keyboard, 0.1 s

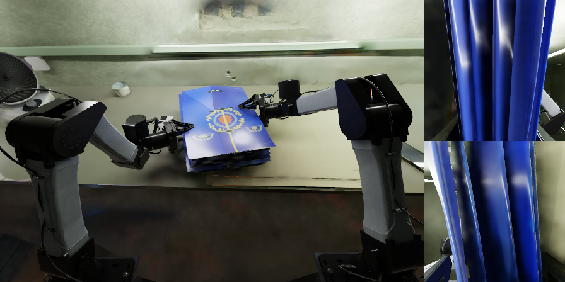R 108 493 567, -93 32 20, 31 95 -6, 91. L -98 477 463, 91 13 40, 11 -99 7, 60. Camera 554, -3 75 66, 100 5 0

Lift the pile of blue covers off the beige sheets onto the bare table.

R> w1 L> x3
